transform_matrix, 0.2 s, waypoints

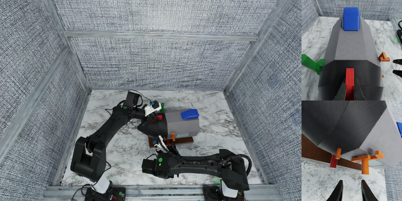R 209 -36 139, 82 -30 -49, 16 -70 69, 30. L 340 37 215, 11 -87 -49, -99 -13 0, 11. Camera -92 98 900, 63 -3 -78, -1 -100 3
right matrix: 0.551 0.160 0.819 0.209 0.646 -0.703 -0.297 -0.036 0.528 0.693 -0.491 0.139; gripper: 0.030
left matrix: 0.064 -0.992 0.108 0.340 -0.481 -0.125 -0.867 0.037 0.874 0.003 -0.486 0.215; gripper: 0.011

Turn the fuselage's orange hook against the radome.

right matrix: 0.518 0.087 0.851 0.211 0.645 -0.693 -0.322 -0.044 0.562 0.715 -0.416 0.158; gripper: 0.029
left matrix: 0.059 -0.993 0.103 0.339 -0.484 -0.118 -0.867 0.032 0.873 0.002 -0.488 0.217; gripper: 0.000
